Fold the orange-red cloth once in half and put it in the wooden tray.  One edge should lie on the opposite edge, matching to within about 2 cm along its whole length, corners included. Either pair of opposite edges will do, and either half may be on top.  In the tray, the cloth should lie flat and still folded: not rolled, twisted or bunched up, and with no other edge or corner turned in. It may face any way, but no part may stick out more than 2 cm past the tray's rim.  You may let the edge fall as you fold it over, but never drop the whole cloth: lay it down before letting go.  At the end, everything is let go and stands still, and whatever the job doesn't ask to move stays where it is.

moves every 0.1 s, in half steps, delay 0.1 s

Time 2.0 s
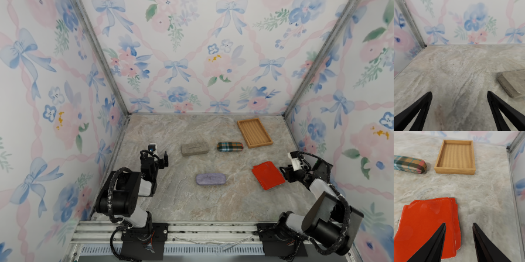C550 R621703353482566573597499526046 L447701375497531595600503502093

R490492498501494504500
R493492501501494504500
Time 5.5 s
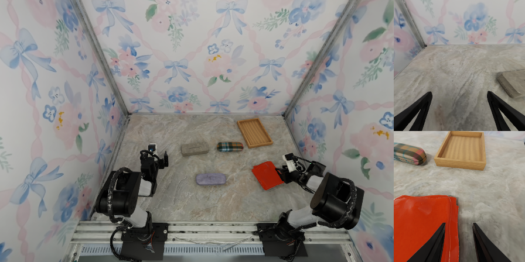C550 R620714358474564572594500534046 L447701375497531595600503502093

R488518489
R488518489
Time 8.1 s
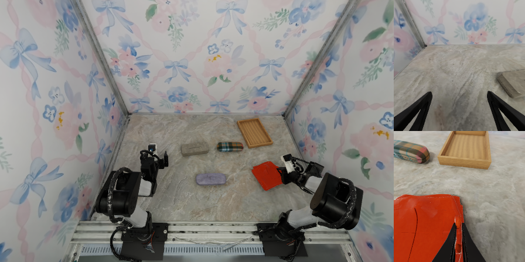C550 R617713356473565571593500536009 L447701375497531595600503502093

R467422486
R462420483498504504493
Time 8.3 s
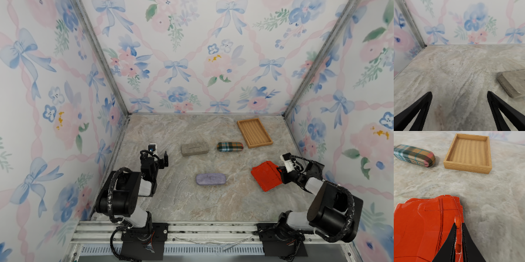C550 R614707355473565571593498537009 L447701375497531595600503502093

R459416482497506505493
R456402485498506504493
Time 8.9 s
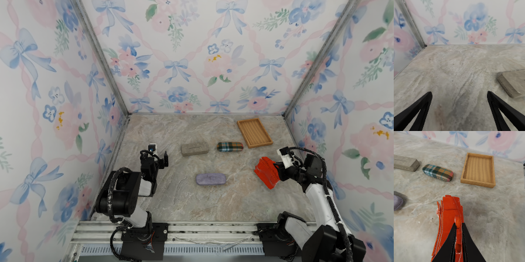C550 R601686351471565571592498539009 L447701375497531595600503502093

R490380506498510504493
R501414507498512504493
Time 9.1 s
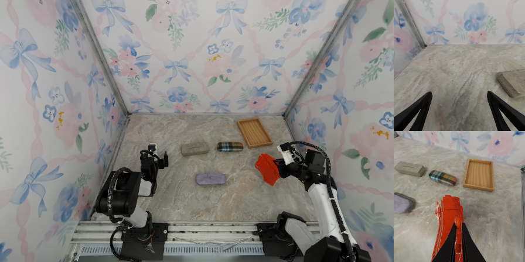C550 R599677351472565571592499538009 L447701375497531595600503502093

R503452503500508503493
R502482499497508503493
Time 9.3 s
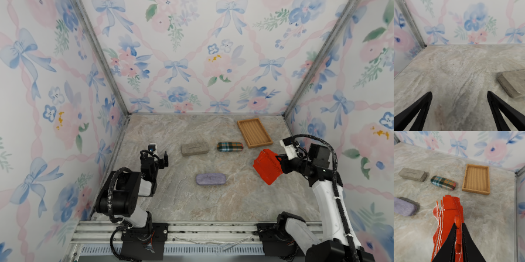C550 R599673351472565570593500537009 L447701375497531595600503502093

R504484502501506502493
R505476509506506500493
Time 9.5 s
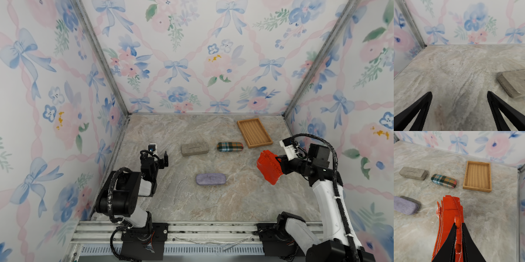C550 R599674350472568568593502536009 L447701375497531595600503502093

R506472510510504499493
R506470513510504499493
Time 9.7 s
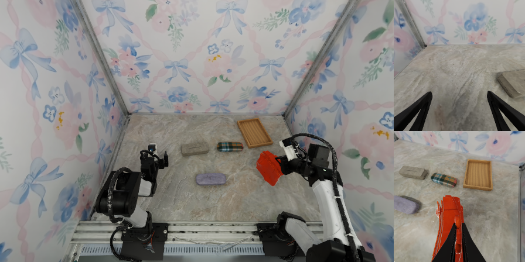C550 R599674350472568568593502536009 L447701375497531595600503502093

R506470513510504499493
R506470513510504499493
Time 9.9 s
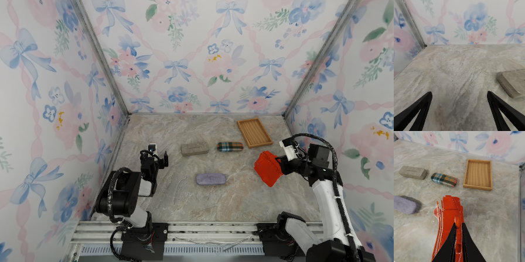C550 R599674350472568568593502536009 L447701375497531595600503502093

R506470513512504498493
R506468513512504498493
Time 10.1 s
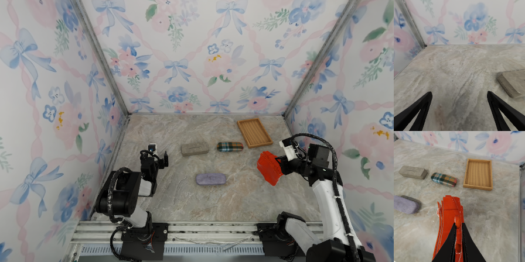C550 R599675350472568568593503536009 L447701375497531595600503502093

R505470512512502498493
R505470512512502498493
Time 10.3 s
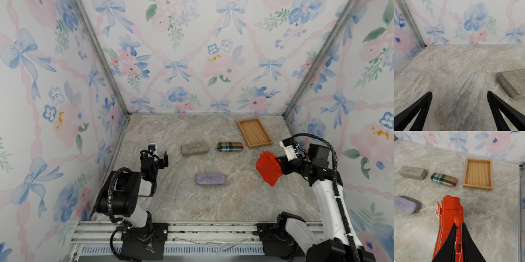C550 R599675350472568568593503535009 L447701375497531595600503502093

R505470512512502498493
R505470512512502498493
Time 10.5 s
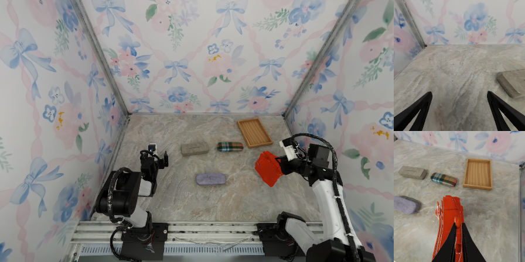C550 R599675350472568568593503535009 L447701375497531595600503502093

R505470512512502498493
R505470512512502498493
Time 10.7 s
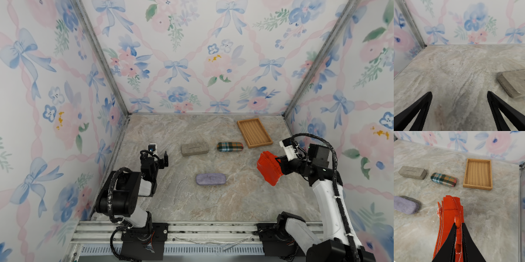C550 R599674350472568568594503535009 L447701375497531595600503502093

R505472512512502498493
R503478510509502498493
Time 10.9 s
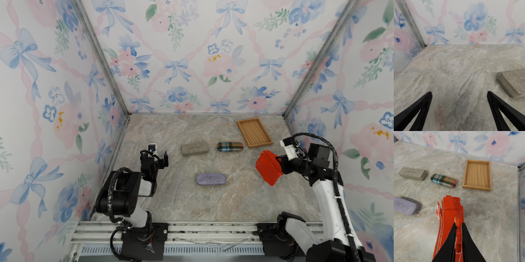C550 R599672351473567569594501535009 L447701375497531595600503502093

R504486507507502499493
R502492506
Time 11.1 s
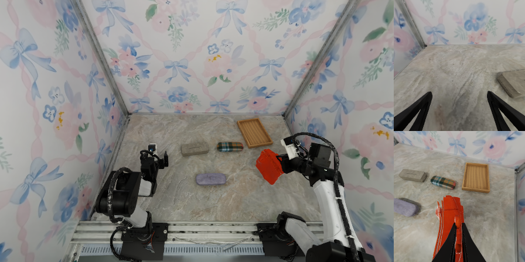C550 R599671351473566570594501535009 L447701375497531595600503502093

R503494503
R503496503
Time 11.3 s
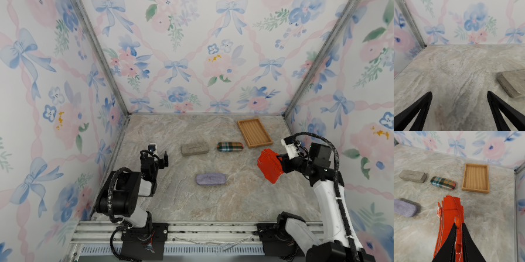C550 R599671351473565571594501535009 L447701375497531595600503502093

R503496503
R503498503
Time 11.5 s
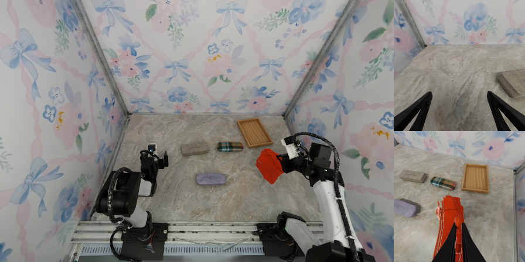C550 R599671351473565571594501535009 L447701375497531595600503502093

R503498503
hold
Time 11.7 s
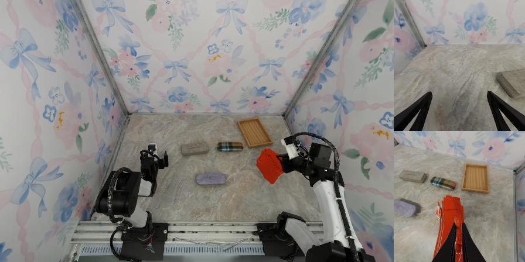C550 R599671351473565571594501535009 L447701375497531595600503502093

hold
hold
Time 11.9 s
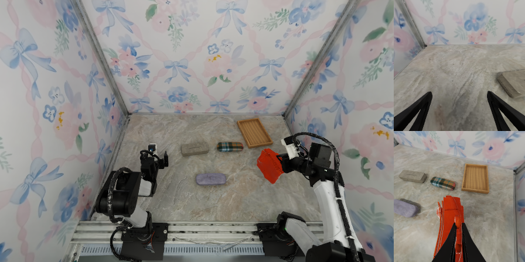C550 R599671351474565571594500535009 L447701375497531595600503502093

hold
hold
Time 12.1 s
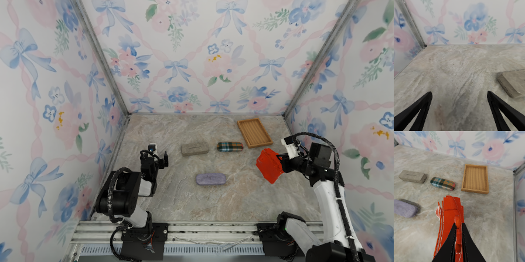C550 R599671351474565572594500535009 L447701375497531595600503502093

hold
hold
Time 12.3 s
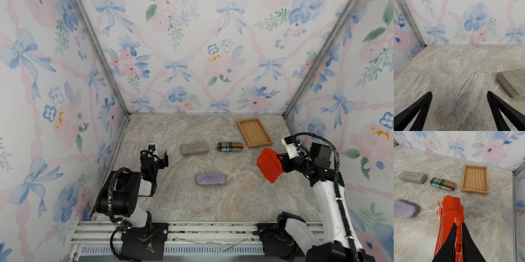C550 R599670352474564572594500535009 L447701375497531595600503502093

hold
hold
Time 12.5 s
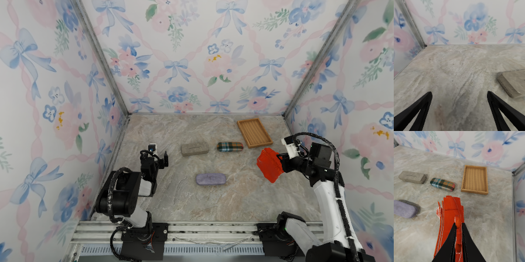C550 R599670352474564572594500535009 L447701375497531595600503502093

hold
hold
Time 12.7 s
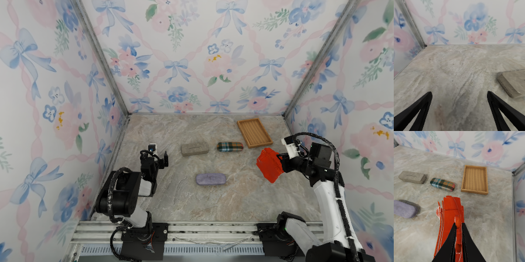C550 R599670352474564572594500535009 L447701375497531595600503502093

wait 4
R526504512497502500493
R553504526498504501493
R574502537498506501493
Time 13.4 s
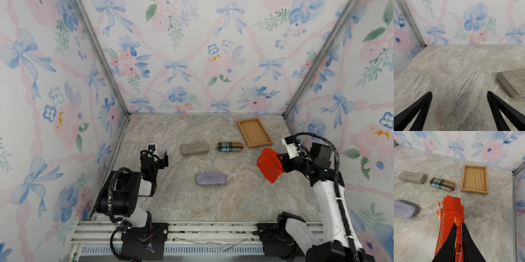C550 R602672352475565572595501532009 L447701375497531595600503502093

R553488534
R548482541507496496493
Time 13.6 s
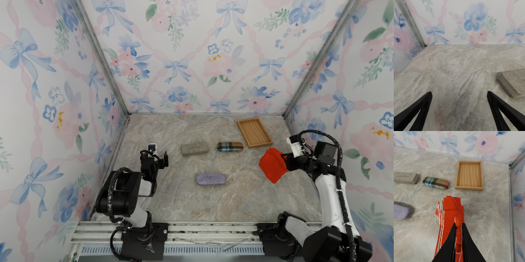C550 R609675355477568570596504527009 L447701375497531595600503502093

R550472547510496494493
R568478558509500495493
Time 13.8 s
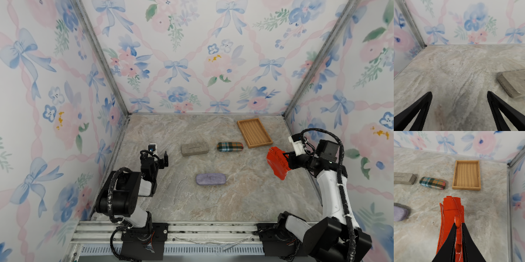C550 R612673358478567571596503527009 L447701375497531595600503502093

R549484545509498495493
R546486548507498496493
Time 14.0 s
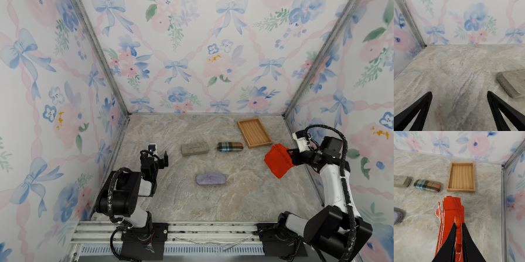C550 R618674362479567571597503525009 L447701375497531595600503502093

R548484556507500496493
R562484570507502496493
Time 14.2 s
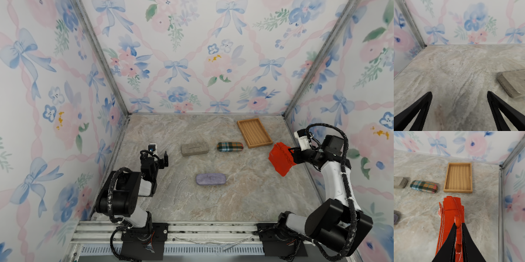C550 R621674365480567571597503525009 L447701375497531595600503502093

R548488554507502496493
R542490556507502496493
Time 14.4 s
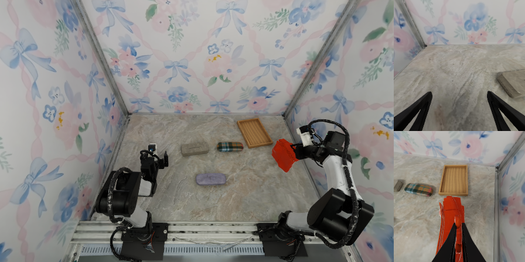C550 R625674370481567572597503523009 L447701375497531595600503502093

R541488564507504496493
R551490582506506498493
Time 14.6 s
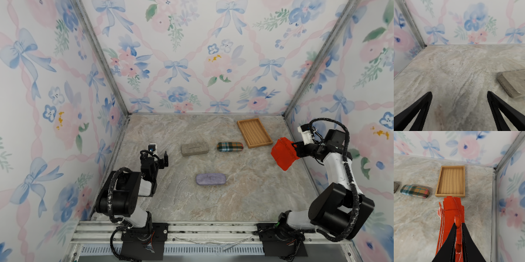C550 R628674373481566573597502523009 L447701375497531595600503502093

R540492566503506497493
R536498564503506497493
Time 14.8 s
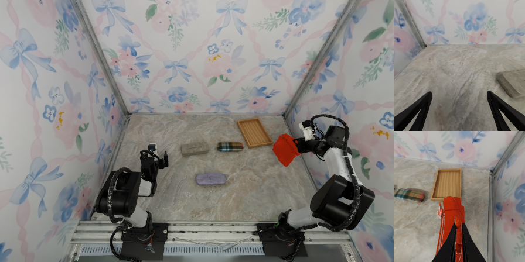C550 R632675379483566573598502521009 L447701375497531595600503502093

R533502569
R534508587
